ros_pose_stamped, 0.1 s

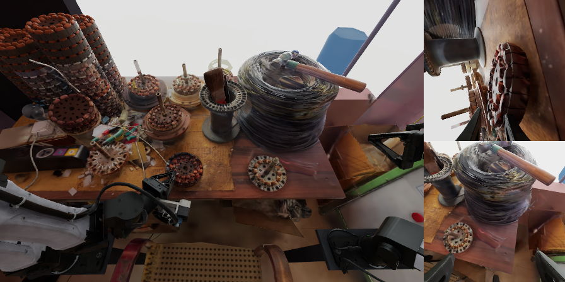R 175 -337 288, 79 19 -58, 23 -97 0, 91. L 198 140 51, 80 -50 -33, -26 21 -94, 24. Camera -26 24 549, 59 -1 -81, -1 -100 1
right_pose: {position: {x: 0.1753, y: -0.3370, z: 0.2882}, orientation: {x: -0.882, y: -0.105, z: -0.456, w: 0.053}}
right_gripper: {position: 0.0908}
left_pose: {position: {x: 0.1976, y: 0.1401, z: 0.0508}, orientation: {x: -0.382, y: 0.721, z: -0.499, w: 0.291}}
left_gripper: {position: 0.0239}

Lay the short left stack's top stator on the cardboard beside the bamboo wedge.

right_pose: {position: {x: 0.1754, y: -0.3370, z: 0.2882}, orientation: {x: -0.882, y: -0.105, z: -0.456, w: 0.053}}
right_gripper: {position: 0.0916}
left_pose: {position: {x: 0.2013, y: 0.1381, z: 0.0574}, orientation: {x: -0.395, y: 0.700, z: -0.517, w: 0.295}}
left_gripper: {position: 0.0000}
